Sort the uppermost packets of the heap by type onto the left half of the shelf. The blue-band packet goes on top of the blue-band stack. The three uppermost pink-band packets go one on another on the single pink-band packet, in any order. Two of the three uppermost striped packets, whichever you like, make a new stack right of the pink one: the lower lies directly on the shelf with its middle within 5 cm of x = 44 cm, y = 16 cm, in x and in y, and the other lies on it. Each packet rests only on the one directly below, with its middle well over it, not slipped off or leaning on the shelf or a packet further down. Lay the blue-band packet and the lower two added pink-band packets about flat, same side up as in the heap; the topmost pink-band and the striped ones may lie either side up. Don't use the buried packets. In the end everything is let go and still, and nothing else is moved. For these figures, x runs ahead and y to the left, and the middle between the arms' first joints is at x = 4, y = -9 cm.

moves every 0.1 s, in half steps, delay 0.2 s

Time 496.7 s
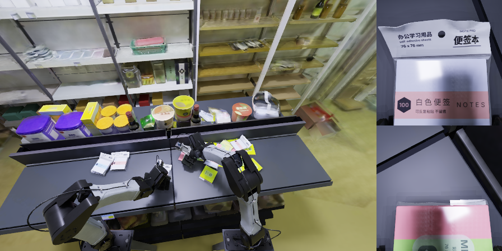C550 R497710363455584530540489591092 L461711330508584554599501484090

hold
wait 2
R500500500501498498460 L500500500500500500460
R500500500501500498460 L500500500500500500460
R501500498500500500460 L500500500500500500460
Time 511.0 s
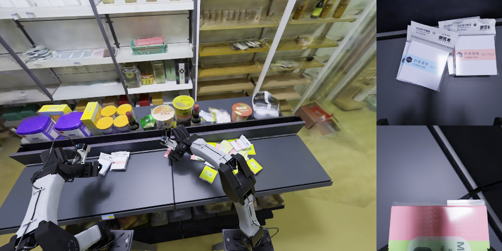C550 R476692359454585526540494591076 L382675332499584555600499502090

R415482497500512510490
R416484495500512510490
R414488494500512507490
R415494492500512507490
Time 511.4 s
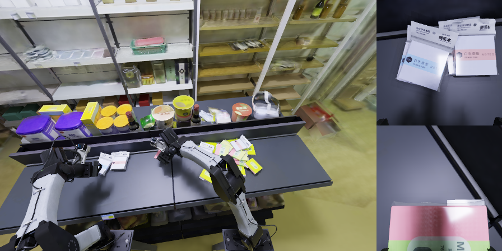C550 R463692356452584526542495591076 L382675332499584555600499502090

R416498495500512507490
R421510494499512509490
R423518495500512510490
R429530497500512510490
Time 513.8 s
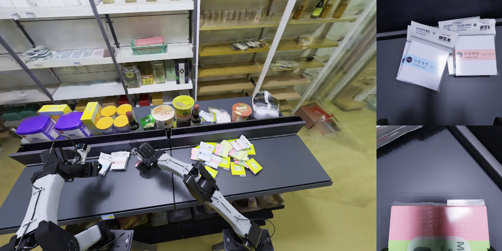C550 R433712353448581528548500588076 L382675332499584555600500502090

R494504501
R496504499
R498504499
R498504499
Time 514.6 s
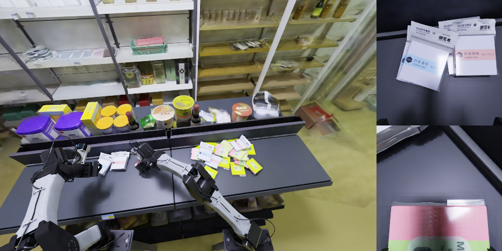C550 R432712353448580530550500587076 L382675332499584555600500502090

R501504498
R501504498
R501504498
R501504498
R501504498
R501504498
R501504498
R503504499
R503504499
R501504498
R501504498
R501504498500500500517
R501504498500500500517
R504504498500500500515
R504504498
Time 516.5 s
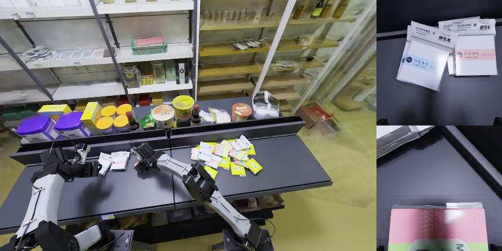C550 R431712354447579530550500587092 L382675332499584555600500502090

R498460503 L504500501
R495440507 L512500501
R501414506506500509500 L527502504
R503388507510500514500 L538506505500502500500
R525372510509504516500 L558514504
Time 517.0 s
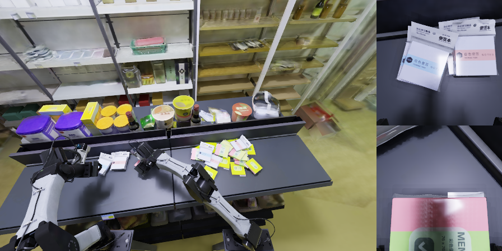C550 R433712352451583527550501587092 L382675332499583556600500502090

R543354515508508520500 L567522502496500499500
R528360519511508522500 L546522498
R529362528510510524500 L537520496496494499500
R550386530507512522494 L544522499494494501500
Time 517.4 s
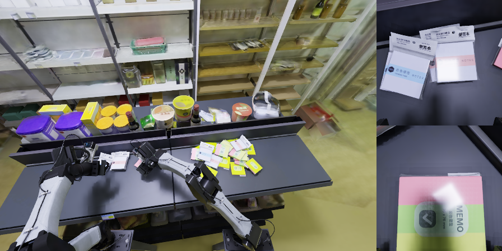C550 R438707350452584527550501586092 L391674334502582558600500496090

R571404527502512521494 L562522502496498499500
R579406530504512522500 L562522502
R579406533504512522500 L559524499496494502500
R577410529504512522500 L559524499496492502500
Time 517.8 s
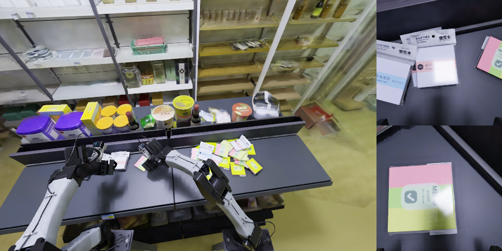C550 R447702352450582529555503584086 L401675335504581558600500493090

R575414525504512522500 L556524500496492502500
R576420524504512522493 L555522502498492503500
R578420525506512523493 L555524502498492503500
R577422526506510523500 L553526500495492504500
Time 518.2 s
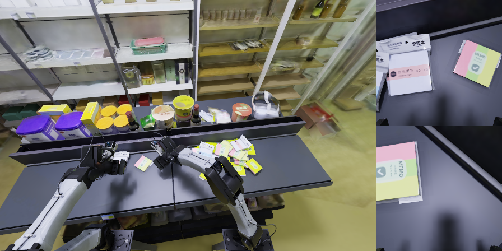C550 R462700354449580531560508579085 L413676337506580559600500490090

R577424526505510521500 L552530502495492504500
R577424526505510521500 L553532505494492505500
R573426524507510522500 L553530505495492507500
R576426524508508520493 L554528506497492505500
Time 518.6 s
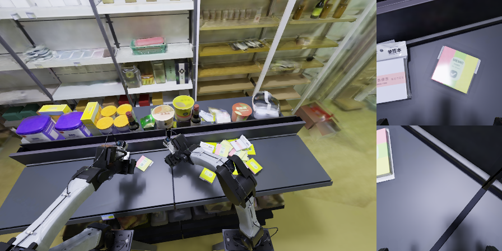C550 R476699357448579532566513574080 L424677338507579561599501488090

R577428522508508520493 L554522510499492504500
R574430523508508520500 L552518512499492504500
R575432525511508520500 L556512514501492506500
R576432524511506520500 L560504519504492505500
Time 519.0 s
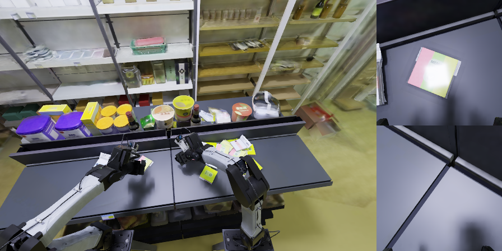C550 R490698359447578534571518568073 L435681339508580559599502485090

R574434523512506518500 L558502521505494503500
R576434524512504518493 L558504521505494503500
R576434524512504518493 L560506519504494505500
R574436523513504516500 L562506519505494506500
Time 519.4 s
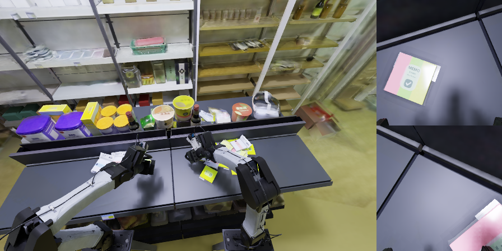C550 R504697361446576536575524562072 L446682340508580559599502484090

R577436519511504515500 L562506519507494505500
R577438519511504515500 L562506519507494505500
R577440519511504515500 L561506518507494505500
R578442518512504514493 L562508519507496505500
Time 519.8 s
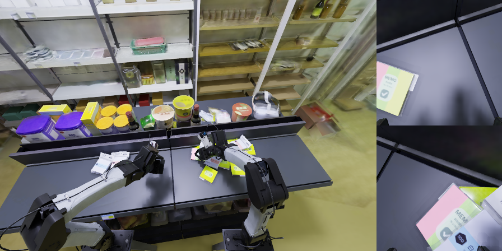C550 R518697363445574538577529556067 L458683342509579560598503482090

R579442516512504514493 L565508518507496505500
R578440518512504514500 L565508518505496506500
R578440518514504512500 L565510518505496506500
R576440521514504512500 L563510517505496506500
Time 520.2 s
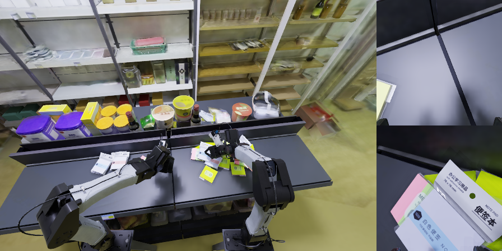C550 R532696365444573539580534550060 L469684344509578561598504480090

R577438526516504511495 L561512513505498506500
R579436533518504510495 L561514513505498506500
R580436539518504510500 L562516512505498506500
R582442540518504510500 L564516513504498508500
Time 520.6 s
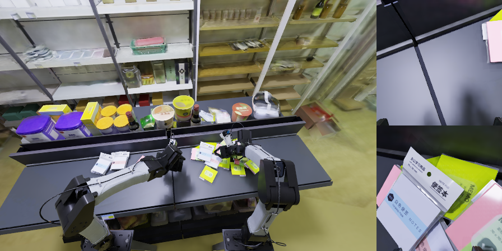C550 R546696365443572540581540543057 L480685347511577563597505478090

R584450537516504509500 L564518513504498508500
R584450537516504509500 L564518513504498508500
R586448538517504507493 L562518512504498508500
R586448538517504507493 L564520510504498508500
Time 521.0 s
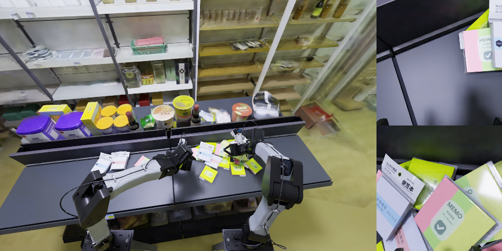C550 R560695367443570543582545537056 L492685349512576564597505475090

R589450537517504507495 L565520511505498506500
R589450537517504507500 L565522511505498506500
R591450537518504505500 L564522510504498508500
R591450537519504504500 L565522508504498508500
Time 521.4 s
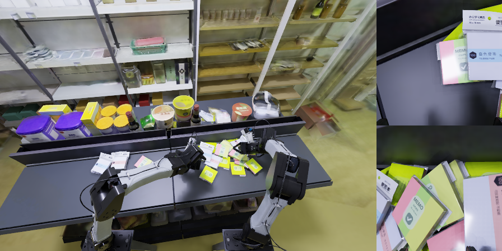C550 R573695370442568544581549531048 L504686351513575564596506473090

R588450534518504503500 L560520508504498508500
R578450532518504503500 L553520508504498508500
R567452530519502501500 L543520505505498506500
R557452527519502501493 L533518506505496506500
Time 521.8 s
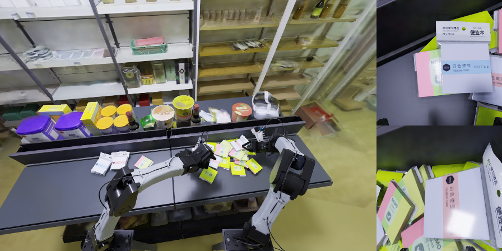C550 R586695372441567546581553526048 L515687352514575565596507471090

R549452524517502500493 L523520502504496508500
R543452522517502500500 L519520501504496508500
R538452522517502500500 L516522499503496509500
R537454521516502499500 L513522499502496508500
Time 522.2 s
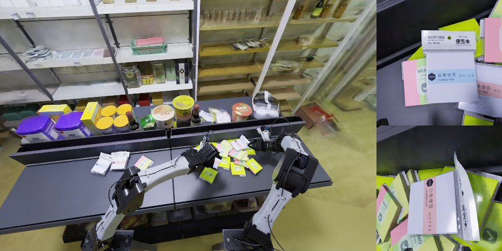C550 R593694374441566547580555524041 L520686354515574565595507471090

R532456520516502499500 L511522498503496507500
R531456519516502499500 L511522498503498507500
R532456517516502499500 L513524499503498507500
R533454518516502499500 L514524497502498508500
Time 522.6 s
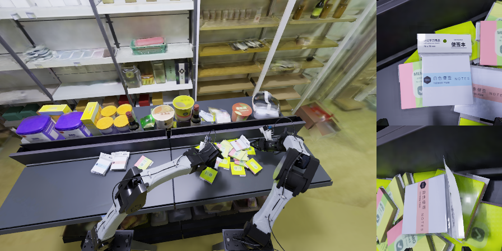C550 R597694374442565548580555522041 L522686354515574566595507470090

R529456518516500499500 L508526496502498508500
R522456518516500499500 L506526495502498508500
R517456517517500497500 L503526495502496508500
R516456516517500497500 L503526495502496508500
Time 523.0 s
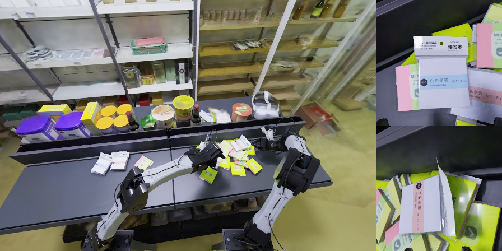C550 R599694375442565549580556521041 L523686354515574566595507470090

R517456514517500497500 L503526495502496508500
R517456514517500497500 L503526495502496508500
R517460514514500497500 L501524496503498507500
R512466511511500498500 L498512499
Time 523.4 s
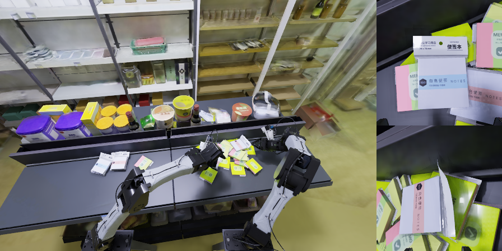C550 R599693375441564549580556522041 L524687354514574566595508470090

R504478505507498497500 L496502502
R500488500 L496504502
R500490500 L497504501
R500492500 L498504499
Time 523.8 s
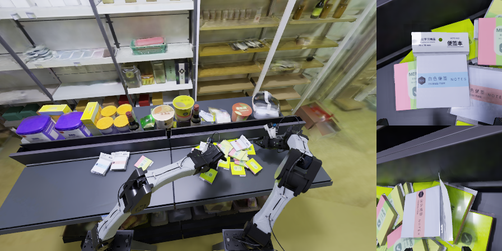C550 R601690377442562552580554525041 L524688354512573567595511471090

R498494499 L497506498
R498496499 L497506498
R500496500 L498504499
R500496500
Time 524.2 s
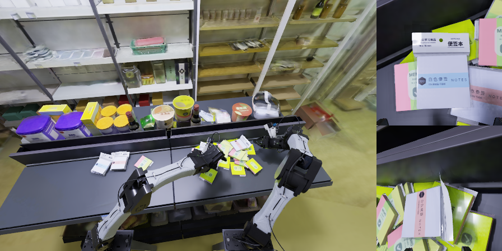C550 R601689377442562552580554525041 L524689354512573567595511471090

R500496500
R500496500
hold
hold
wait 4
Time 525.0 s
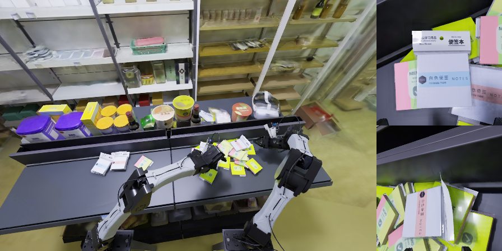C550 R601689377442562552580554525041 L524689354512573567595511471090

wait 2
R495512504 L500508510
R490520508 L501516520500498500500
R481540513501500498500 L500536534
R469558513 L504552547499496502500
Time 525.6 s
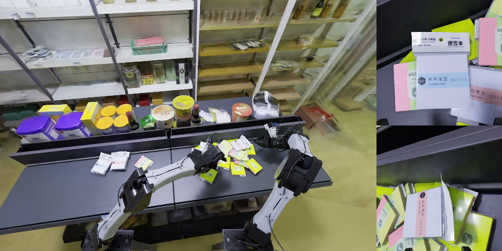C550 R601688377442562553581553526041 L524689354512573567595510471090

R464558502489500505500 L499544543
R464556502488502506500 L501538537
R469556506489502505500 L508528530
R469560503487504508500 L512526528
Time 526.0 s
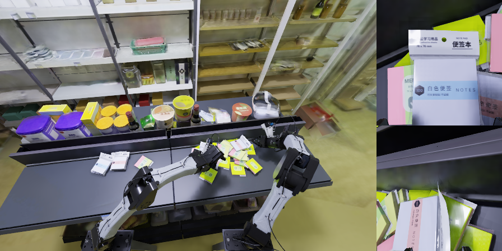C550 R599692381444561556582549529041 L524697359509574567596511474090

R471556499485502507500 L508526523
R475556497484502509500 L504526519
R478558497485502507500 L506520516
R480560498485502507500 L507518515
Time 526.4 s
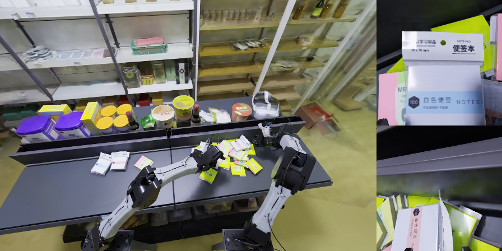C550 R596693384444561557582548530041 L525701361510573567596511474090

R479564495485502507500 L507518515
R479568495484502509500 L507520515
R477570494484502509500 L506520516
R479572492483502507500 L504516515
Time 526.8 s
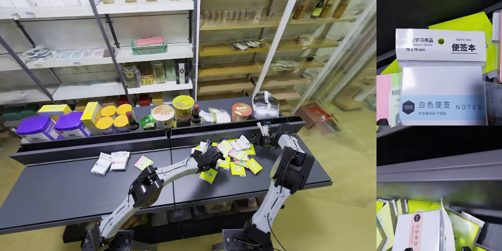C550 R595693385445560557583547530041 L526704362510573567596511474090

R479572488482502509500 L504510512
R483570486482502509500 L504506512
R486570485482502509500 L504504512
R486570485483502507500 L504504512
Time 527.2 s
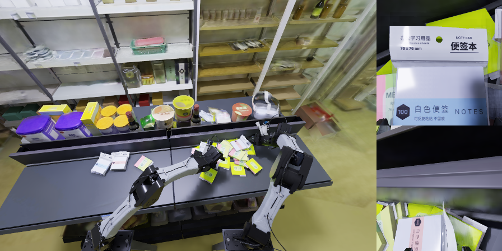C550 R594693387445560558583547530041 L526706363510573567596511474090

R486570485483502507500 L502504511
R488558486485500507500 L502504511
R493532493492500504500 L502504508
R498508499 L502502504
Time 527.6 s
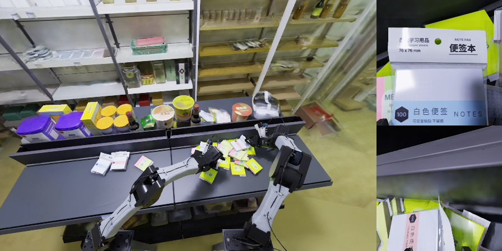C550 R593700385444562555582551527041 L526706363510573567596511474090

hold
hold
hold
hold
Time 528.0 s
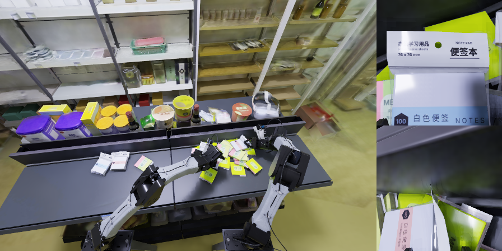C550 R592702385443562553581552526041 L526706364511573567596511473090

hold
R500496500500500500460 L498500499499498502460
R500496500500500500460 L498500499499498502460
R500498500500500500485 L498500499500498500460
R500498500500500500495 L498500499500498500460
R500498500500500500495 L498502499500498500460
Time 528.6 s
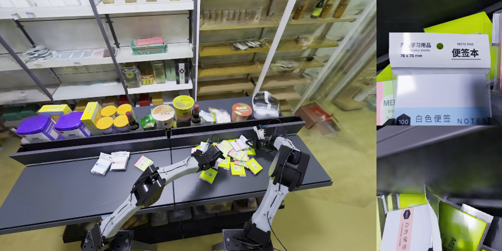C550 R592702385443562554581552526006 L527706364510574567596511473076

R500498500500500500495
R507490505 L502496501
R511482508 L505490503
R515462510 L508478506
R519442515 L511470508
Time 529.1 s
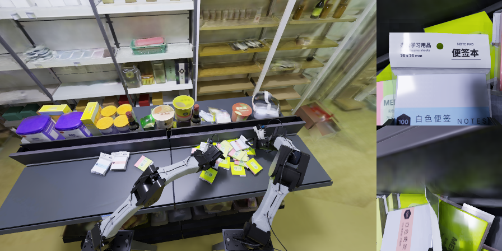C550 R592702384442562553581553525006 L526706364510574567596511473076

R518426513508500496495 L508454506503498495490
R518414510509500494495 L503444502506500495490
R517402507512500494495 L498442499506500495490
R521386508516500491495 L495430497506498495490
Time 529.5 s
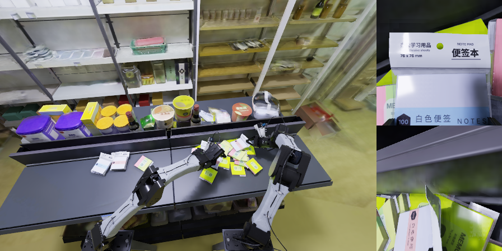C550 R592698384441563550579556523006 L527703365509574566596512473076

R521382508517500490495 L495422497507498493490
R523384509520500489496 L496412499508498491490
R523400509520500489496 L496406502511498488490
R520416506518500491496 L498408503511498488490
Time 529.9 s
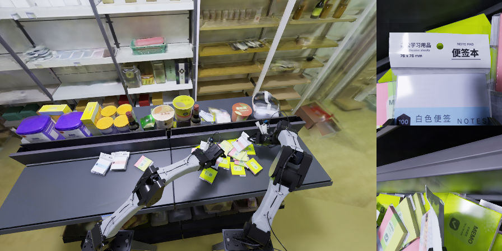C550 R592689383440564548579558521006 L526704364508575565595513473076

R517430507516500491496 L497420501510498490490
R517438507516500491496 L497434501508498491490
R517440507517500493496 L497442501507498493490
R515444506516500491496 L497442501507498493490
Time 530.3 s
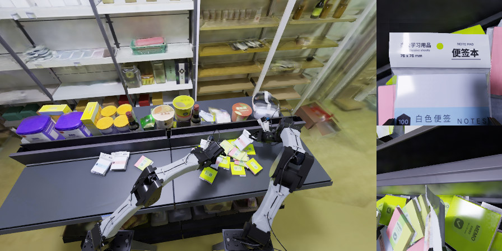C550 R592685383440564548579557522006 L527699364510574566596512473076

R515444506515500493496 L497442501507498493490
R515444506515500493496 L497444501507498493490
R514450505515502493496 L498458503506498495490
R508464503511500495496 L499478502
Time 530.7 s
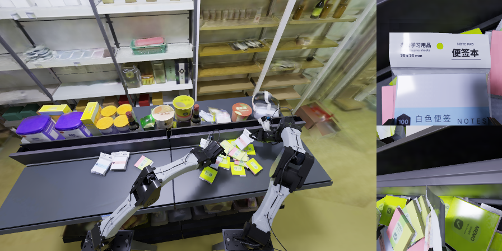C550 R593683383441564549580556523005 L526696364511573567596511473076

R502484504
L500510500
R497510501 L500510500
R497510501 L500510500
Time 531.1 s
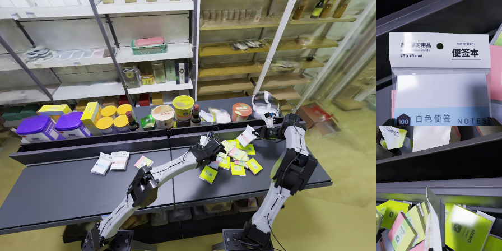C550 R595676384444563554582551526005 L526690365512571569596509474076

R498510499 L500510500
R498510499 L500510500
R497510501 L500510500
R498510499 L500510500
R498510499 L500510500
R498510499 L500510500
R498510499 L500510500
R500510500 L501510498
R500510500 L500508500
R500510500 L498508499
R500506500 L500508500
L500508500
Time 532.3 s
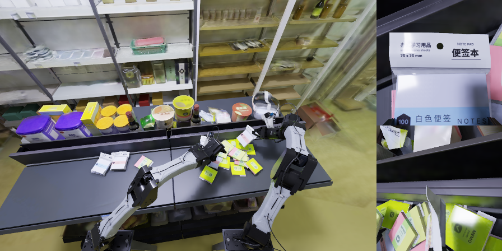C550 R594676384443562553581552527005 L526690365512571569596509475076

L500506500
L500506500
R488494496 L490498498
R476488493499496502496 L479490495
R453482484499490502496 L458472490497498501490
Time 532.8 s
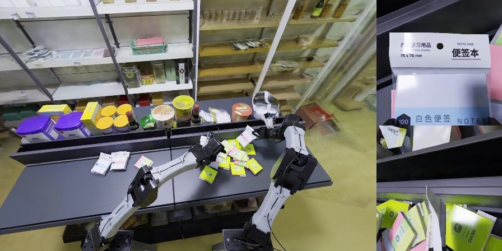C550 R594677384443563553581552526005 L526691365512571569596509475076

R434472476501486503496 L447434492502498494490
R413468471503482502496 L433402498505496486490
R404458467507482500496 L426394502507496483490
R408452468510484500496 L423412498505496486490
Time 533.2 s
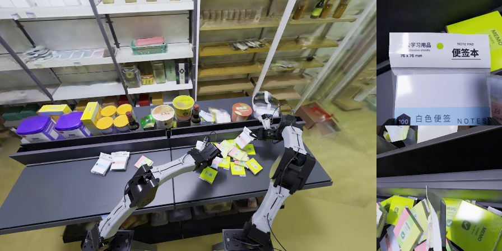C550 R589679382439563549579555527005 L519698362506575566596514475076

R410456469510484500496 L422440492502498490490
R411464467507484500496 L421458487500500493490
R412472468504486501496 L424464486499502494490
R412474468504486501496 L423458488500502493490
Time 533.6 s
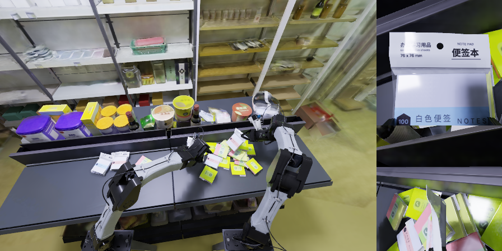C550 R575676378434562543575555535005 L505690361506573568597510480076

R411472467503486502496 L425454489503502492490
R414472467503488502496 L426454487503502492490
R412472466505488503496 L426458487503502492490
R411474463504488505496 L424462486501502491490
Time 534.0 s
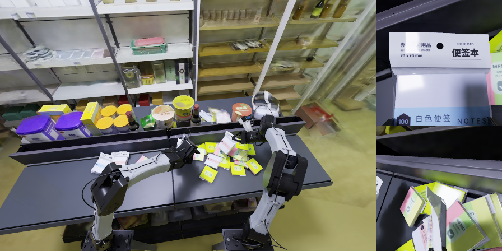C550 R561676373430561537571556542005 L491690359504574567598510483076

R416474463502488504496 L426466487500504493490
R416476463502488504496 L428466489502504494490
R417478465502488504496 L430466488502504494490
R416478463502488504496 L430468485502504494490
